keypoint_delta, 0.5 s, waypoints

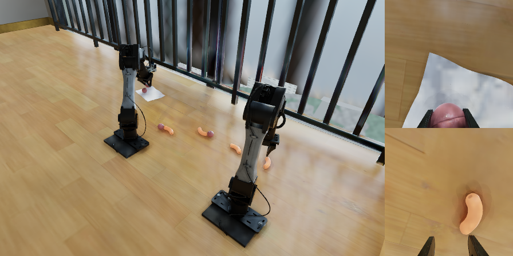R 312 729 839, -2 100 -5, 96 1 -27, 38. L -277 742 1512, 18 93 31, 85 0 -52, 32. Camera 788, 1 58 81, 100 -1 0

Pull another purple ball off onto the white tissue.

R438480555497500498511500522 L498525504480498520536498488
